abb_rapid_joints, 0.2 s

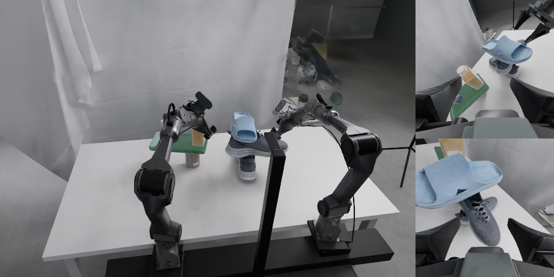R joints 20 80 -67 29 47 -58, 361 -191 256, 57 41 -71, 70 -70 16, 105. L joints -17 68 -72 -28 43 58, 321 116 345, 67 -53 -51, -74 -55 -39, 100. Camera -656 272 932, 82 -14 -56, -17 -99 0
T_ROB_R: MoveAbsJ [19.6,79.7,-66.6,28.6,47.1,-58.1], vmax, fine, tool0;
T_ROB_R: g_MoveTo 105.2;
T_ROB_L: MoveAbsJ [-17.4,67.8,-72.1,-27.6,42.7,57.6], vmax, fine, tool0;
T_ROB_L: g_MoveTo 100.5;

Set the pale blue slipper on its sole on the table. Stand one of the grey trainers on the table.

T_ROB_R: MoveAbsJ [18.5,93.8,-82.4,32.1,60.2,-70.8], vmax, fine, tool0;
T_ROB_L: MoveAbsJ [-20.9,83.6,-88.7,-35.5,52.6,70.6], vmax, fine, tool0;
T_ROB_L: g_MoveTo 100.0;
